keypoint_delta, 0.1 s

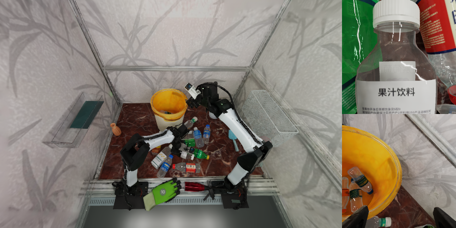R 132 509 572, -38 44 81, 66 -49 57, 83. L 75 825 329, 30 95 -13, -39 0 -92, 50. Camera 888, 1 77 64, 100 -1 0

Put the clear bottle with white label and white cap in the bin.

R527524494503508491515543486 L482440501511503517504496510
